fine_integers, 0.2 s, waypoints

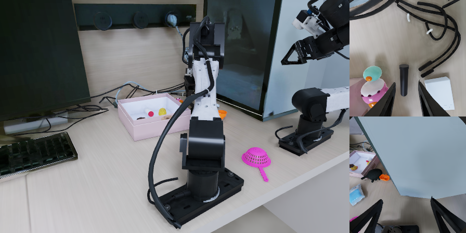R 111 -253 230, 83 -2 -55, 0 -100 3, 92. L 439 -124 31, 29 3 -96, -30 -95 -12, 41. Camera -304 495 377, 75 -53 -41, -58 -82 0
11070,-25315,23025,27422,216,14751,9180,43857,-12421,3121,-29972,4812,-4333,4102

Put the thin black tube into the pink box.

11079,-25314,23035,27418,212,14756,9180,43953,-11985,3519,-29972,4892,-4382,4168
